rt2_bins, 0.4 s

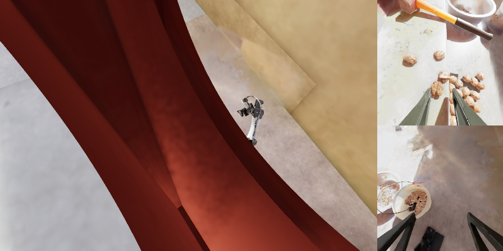R -7 -420 382, 32 -65 -69, -90 -43 -1, 93. L 442 235 170, 25 -69 -68, -90 -43 10, 41. Camera 608 384 1904, -7 -43 -90, -99 17 0

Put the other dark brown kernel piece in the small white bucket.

0 128 128 128 128 128 128 0 135 127 125 132 118 126 144
